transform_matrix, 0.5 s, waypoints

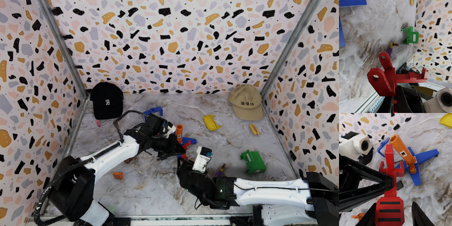R 204 -15 163, 86 29 -43, -1 -83 -56, 47. L 243 -6 177, 0 -83 -56, -1 -56 83, 5. Camera -139 70 867, 65 -3 -76, -2 -100 3
right matrix: 0.518 -0.008 0.856 0.204 -0.484 -0.827 0.286 -0.015 0.705 -0.562 -0.432 0.163; gripper: 0.047
left matrix: 1.000 -0.009 -0.004 0.243 -0.009 -0.562 -0.827 -0.006 0.005 0.827 -0.562 0.177; gripper: 0.005

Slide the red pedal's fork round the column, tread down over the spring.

right matrix: 0.502 -0.006 0.865 0.206 -0.501 -0.817 0.285 -0.015 0.705 -0.576 -0.413 0.170
left matrix: 1.000 -0.004 -0.001 0.244 -0.003 -0.571 -0.821 -0.005 0.003 0.821 -0.571 0.174; gripper: 0.000
